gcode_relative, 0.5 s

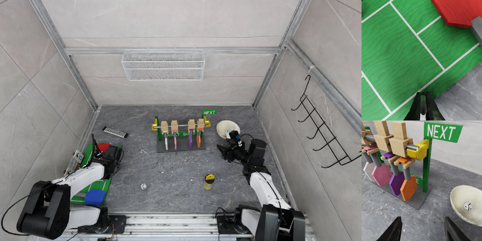R 324 -252 168, 77 54 -34, 58 -81 1, 58. L 245 336 31, 34 38 -86, 74 -67 0, 8. Camera -128 -44 890, 64 0 -77, 0 -100 0

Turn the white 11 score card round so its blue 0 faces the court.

T1 G91 G1 X0.0 Y0.0 Z0.0 A0.0 B0.0 C0.0 S58.6
T2 G91 G1 X0.5 Y-0.3 Z-0.2 A0.1 B-0.1 C0.2 S0.0
